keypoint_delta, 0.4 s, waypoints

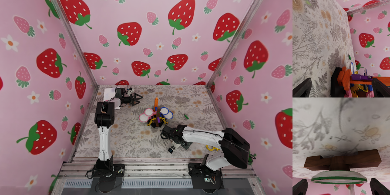R 246 833 307, 37 86 35, -70 1 71, 95. L -61 802 627, 95 24 20, 28 -94 -21, 96. Camera 886, -1 78 63, 100 1 0

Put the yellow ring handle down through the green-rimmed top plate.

R537460519485511464515502499 L500500500501496498499505500
